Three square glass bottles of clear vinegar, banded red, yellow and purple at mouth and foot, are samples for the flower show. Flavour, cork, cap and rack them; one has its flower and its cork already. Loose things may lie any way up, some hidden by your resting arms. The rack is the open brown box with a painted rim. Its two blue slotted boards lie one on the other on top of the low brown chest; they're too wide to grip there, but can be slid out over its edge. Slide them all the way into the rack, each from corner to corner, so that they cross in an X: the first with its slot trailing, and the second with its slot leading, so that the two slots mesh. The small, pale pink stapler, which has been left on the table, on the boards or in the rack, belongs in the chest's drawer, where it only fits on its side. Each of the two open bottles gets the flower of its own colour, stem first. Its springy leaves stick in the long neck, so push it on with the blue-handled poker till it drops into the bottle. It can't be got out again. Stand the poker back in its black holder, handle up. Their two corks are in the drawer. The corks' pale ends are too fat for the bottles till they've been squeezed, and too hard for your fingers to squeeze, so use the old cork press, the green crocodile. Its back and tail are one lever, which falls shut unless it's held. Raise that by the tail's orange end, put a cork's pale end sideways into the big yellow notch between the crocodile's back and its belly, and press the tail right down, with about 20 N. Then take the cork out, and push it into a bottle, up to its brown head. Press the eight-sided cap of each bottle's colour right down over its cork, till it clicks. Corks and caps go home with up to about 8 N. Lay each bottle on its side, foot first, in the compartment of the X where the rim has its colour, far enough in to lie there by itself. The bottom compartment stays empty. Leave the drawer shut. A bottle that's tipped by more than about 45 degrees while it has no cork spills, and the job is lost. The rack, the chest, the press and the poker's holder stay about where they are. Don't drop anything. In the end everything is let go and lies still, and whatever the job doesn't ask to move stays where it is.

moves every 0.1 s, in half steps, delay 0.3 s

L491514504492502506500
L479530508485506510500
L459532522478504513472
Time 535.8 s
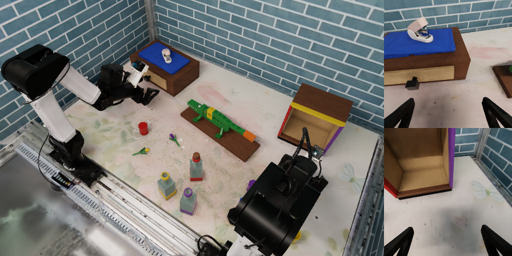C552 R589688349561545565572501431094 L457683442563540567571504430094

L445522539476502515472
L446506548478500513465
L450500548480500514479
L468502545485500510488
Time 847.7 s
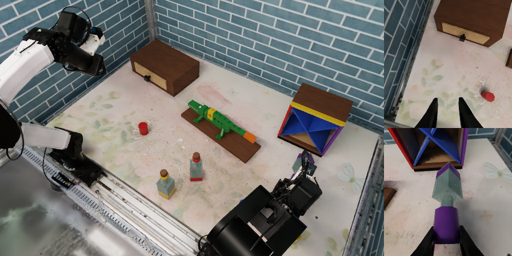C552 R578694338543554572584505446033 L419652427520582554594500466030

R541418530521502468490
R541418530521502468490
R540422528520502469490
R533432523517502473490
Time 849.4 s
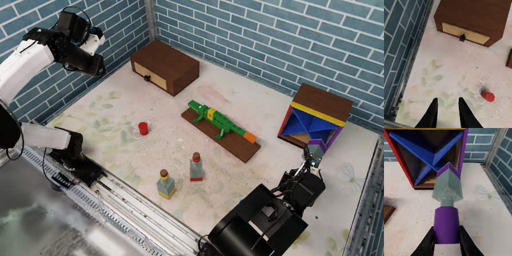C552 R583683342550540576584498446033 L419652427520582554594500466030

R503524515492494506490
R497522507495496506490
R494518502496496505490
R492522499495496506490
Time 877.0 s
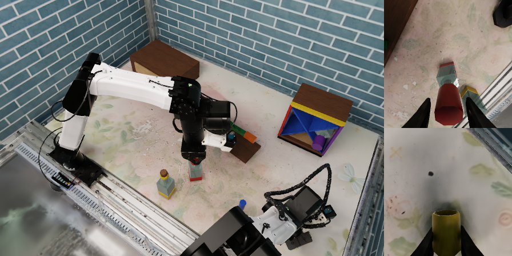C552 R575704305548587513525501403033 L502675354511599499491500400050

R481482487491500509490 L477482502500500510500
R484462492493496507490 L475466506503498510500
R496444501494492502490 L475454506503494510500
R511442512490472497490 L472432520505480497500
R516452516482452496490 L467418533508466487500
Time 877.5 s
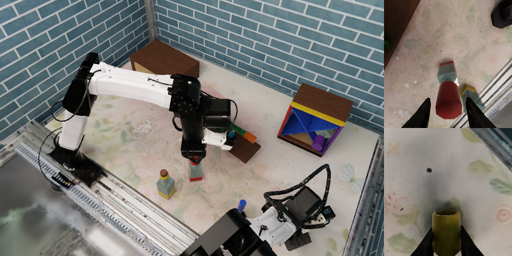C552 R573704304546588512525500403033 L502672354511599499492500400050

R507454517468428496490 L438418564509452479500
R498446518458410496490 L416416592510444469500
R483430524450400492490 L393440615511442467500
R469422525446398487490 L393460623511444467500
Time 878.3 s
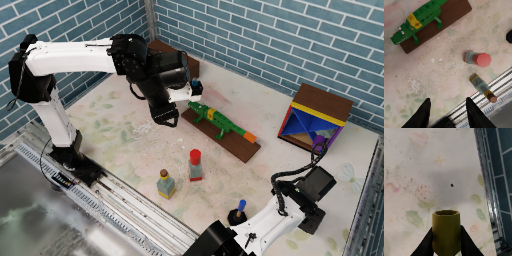C552 R575686311545587518573475437033 L481650373529595513530504405050

R427428515444422466490 L406518613510470476500
R426430513447426464490 L409520607509478479500
R423434516449428460490 L425522588507486483500
R424438517453428458490 L439520573505490487500
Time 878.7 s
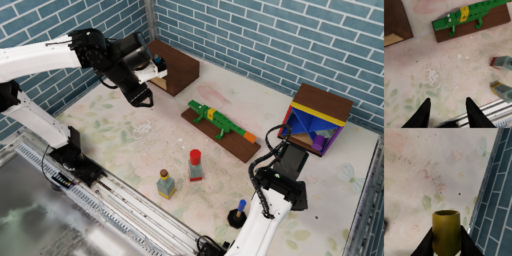C552 R563674318548585522588454487033 L461651393535590527556503417050

R421444520455428454490 L461516552504496492500
R420444522456428452490 L472514540503496493500
R416448528458428449490 L491512521
R416450530460426447490 L503512510502506496500
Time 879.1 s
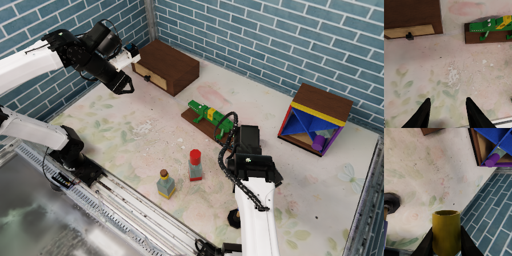C552 R545664327551581529569441541033 L443653410536586537571500430050

R414452531465426444490 L511510502502508496500
R413454533465424441490 L513510501500508497500
R410458535468422437490 L513510501500508497500
R406462537469420436490 L511510502500506497500
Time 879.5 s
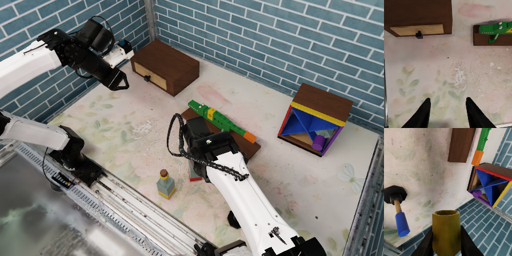C552 R527660335553576537530442576033 L440653412535585539573500432050

R405466536472418434490 L508510501
R402468535476416431490 L506506501
R397474531479414429490 L504502502
R393476529483414428490
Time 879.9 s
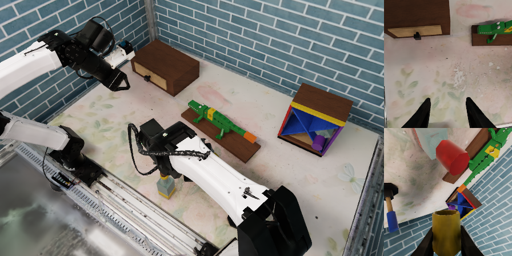C552 R510657341552570548488451586033 L441654412537585538572500431050

R395484518490414431490
R400488508494416433490
R424492490500426441490
R448504476501436446490
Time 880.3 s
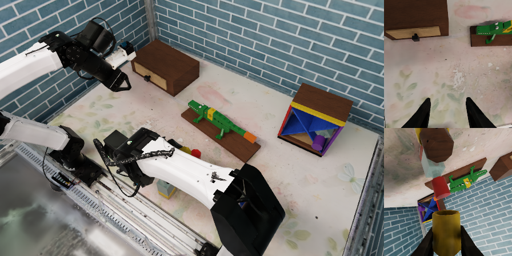C552 R490658345546563563439471574033 L442654412538584538571500430050

R474506470503452456490
R488494469505464469490
R502490482509478481490
R512498489508490484490
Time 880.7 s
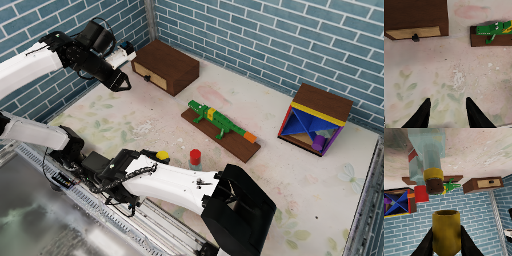C552 R477661343533556576411491545033 L442654412538584538571500430050

R517498496507496485490
R513492498506498488490
R512486499506498488490
R512486499506498488490
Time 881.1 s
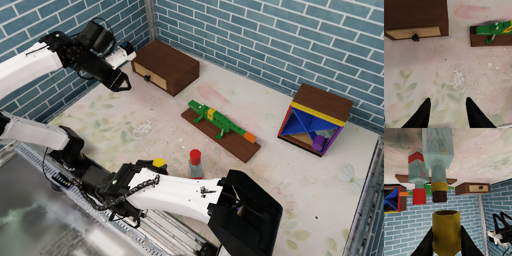C552 R475664339527555579406496535033 L442654412538584538571500430050

R513488498505498487490
R513488498505498487490
R513488498505498487490
R510492497503498490490
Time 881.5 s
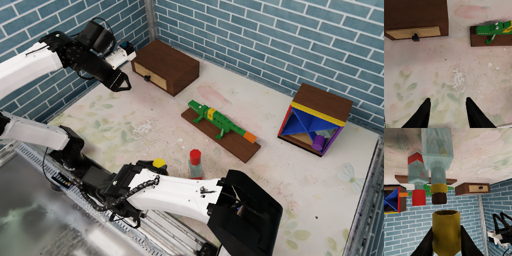C552 R475663340527554580406495535033 L442654412538584538571500430050

R509494496503500493490
R506496498
R503496498
hold
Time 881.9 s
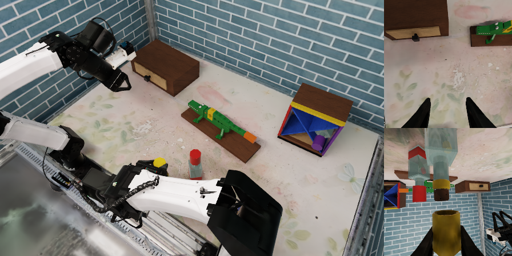C552 R476662340528551581406498534033 L442654412538584538571500430050

hold
hold
hold
hold
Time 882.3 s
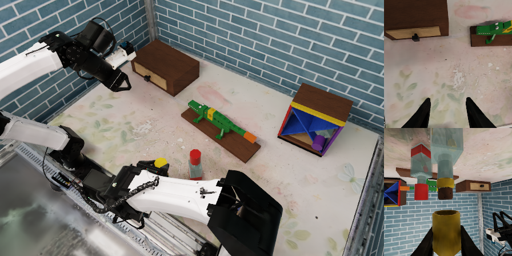C552 R477662339529550581406500534033 L442654412538584538571500430050

R499506506
R498514511501500504490
R503520510
R506526508500500500490
R505518507
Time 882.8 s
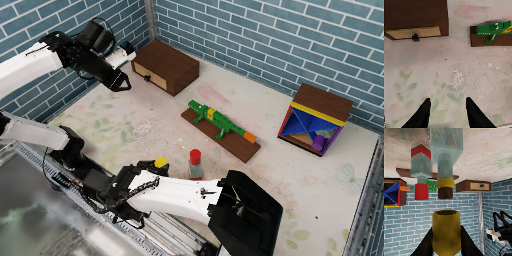C552 R477662339529550581406499534033 L442654412538584538571500430050

R502510506
R499504506
R500504507
R500504507
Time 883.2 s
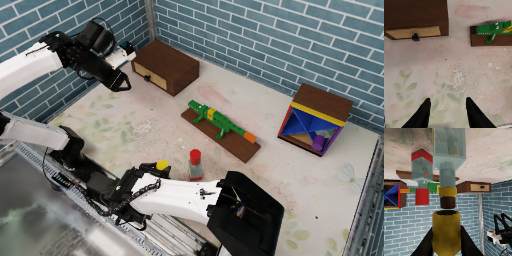C552 R477665339529550581406499534033 L442655412538585538571500430050

R500504507
R501504504
R500504503
R500504500
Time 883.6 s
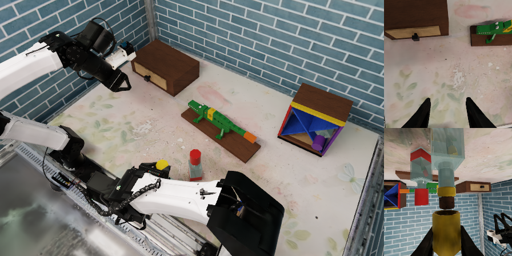C552 R477665340529550582406499534033 L442655412538585538571500430050

hold
hold
hold
hold
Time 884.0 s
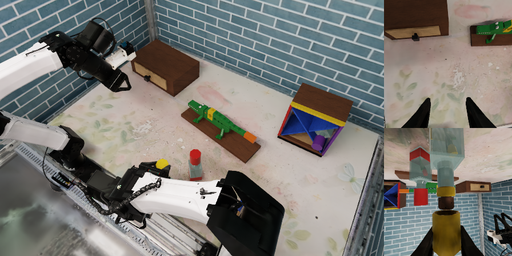C552 R477665340529550582406499534033 L442655412538585538571500430050

R497508502
R494516502500500503490
R494522502
R494526502
R494528499
R494530499497500502490
R497538492488498501490
R495546486481498501490
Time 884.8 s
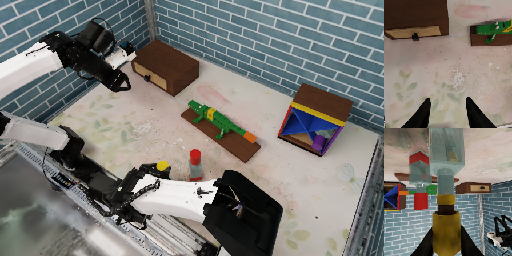C552 R477668340529550582406499534033 L442655412538585538571500430050

R495556479474496501490
R496568471467496502490
R501568470467496499490
R503574466464496498490
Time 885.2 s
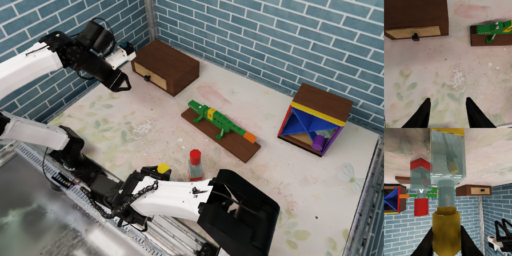C552 R477671340529551581406499534033 L442655412538585538571500430050

R503570466466496497490
R502560469469496498490
R501560474474496499490
R500564480479498498490
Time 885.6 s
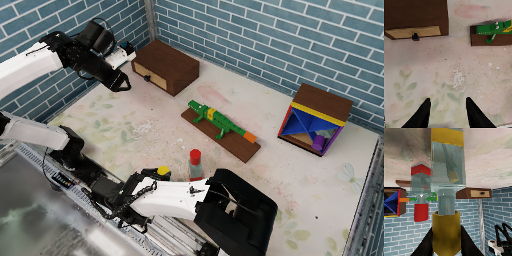C552 R477674340529553580406500534033 L442655412538585538571500430050

R502562479479498498490
R501554477479496498490
R501532484486498498490
R503510493496498498490
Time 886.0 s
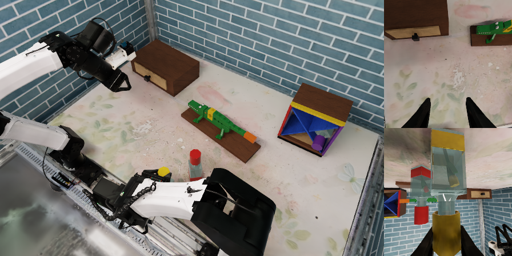C552 R477676340529551581406499534033 L442655412538585538571500430050

R500504497497500500490
R497498500500500500490
hold
hold
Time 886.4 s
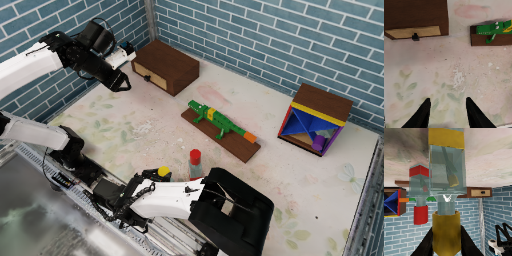C552 R477676340529551581406499534033 L442655412538585538571500430050

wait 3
R505486497498500497490
R511474495496500491490
R514452492495502493490
R513434494497504500490
R515432490499516508490
R518440487497528517490
R524446483492548533490
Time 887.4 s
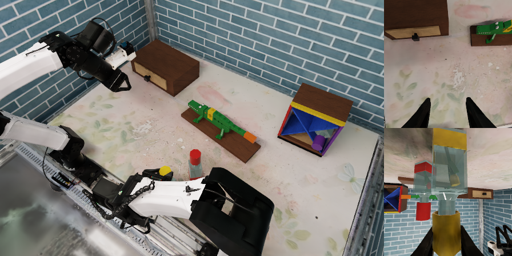C552 R479672340532551580406506534033 L442655412538585538571500430050

R531450478485562545490
R535452480480574566490
R538452481478580582490
R540458481478582594490
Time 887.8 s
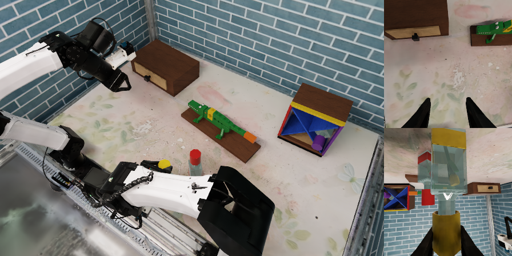C552 R479663339537556575412496547033 L442655412538585538571500430050

R537458479480580603490
R534454478483578608490
R526454481484576609490
R521456485483576610490
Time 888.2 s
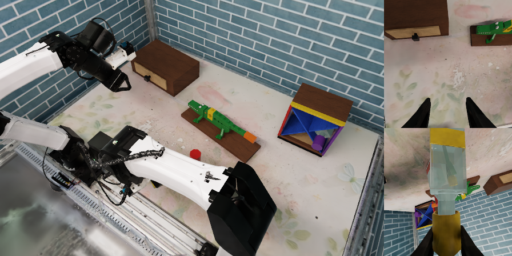C552 R485656340538576554443473578033 L442655412538585538571500430050

R516458488484574612490
R516458491482572613490
R513454494485570614490
R514452500488566614490
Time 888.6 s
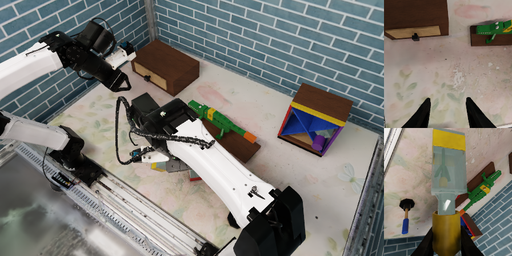C552 R497651339517592535497465594033 L442655412538585538571500430050

R516452501490564613490
R522458507490562610490
R527462507491560607490
R538472512493560603490
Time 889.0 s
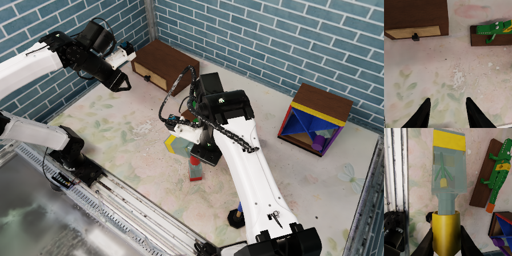C552 R509648339487596526551484584033 L442655412538585538571500430050

R547480521495558599490
R568494530501560588490
R587500539508560577490
R607512544518564556490
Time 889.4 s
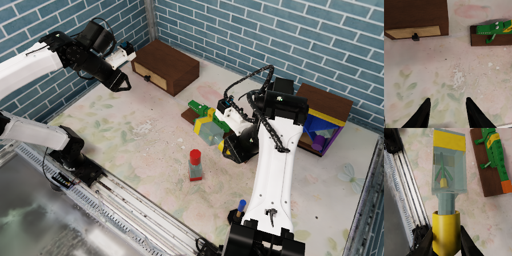C552 R524647338460587530582519554033 L442655412538585538571500430050

R624522549524566534490
R629530553528568519490
R634532557531570510490
R621532556532568507490
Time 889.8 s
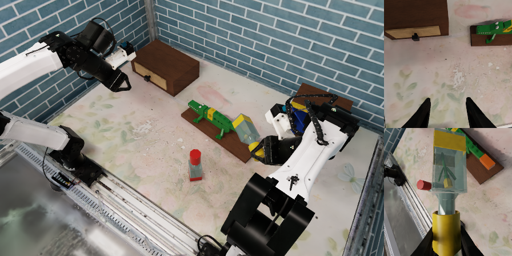C552 R544654340451576542587546517033 L442655412538585538571500430050

R613528555531566505490
R592520553530560504490
R579514549530558501490
R559508544526548499490
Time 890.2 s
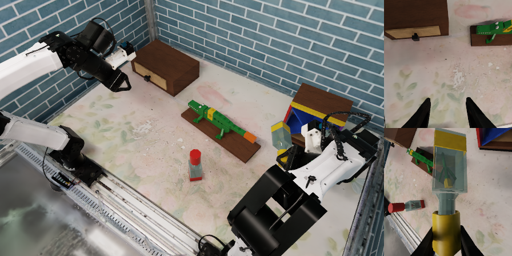C552 R563665342468575558586548484033 L442655412538585538571500430050

R542498539524542495490
R531476537526532491490
R522464534526524489490
R515458541525510490490
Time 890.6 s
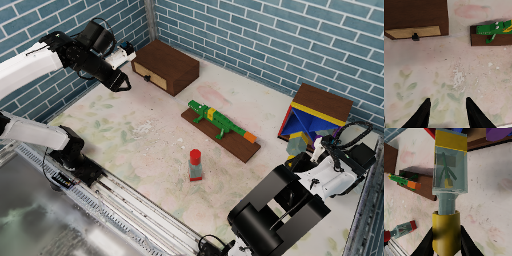C552 R571677343483574565575552460033 L442655412538585538571500430050

R511456546525498490490
R510456542525494490490
R511456539522494489490
R511458536522494489490
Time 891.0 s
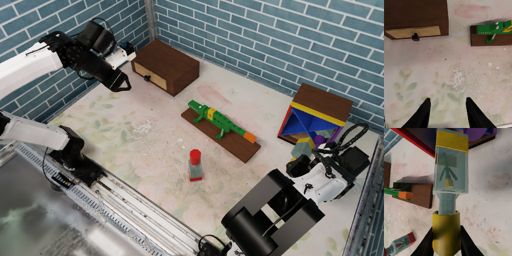C552 R573679344492574566569552450033 L442655412538585538571500430050

R511458536522494489490
R513456535523494491490
R513456535523494491490
R510458532523492491490
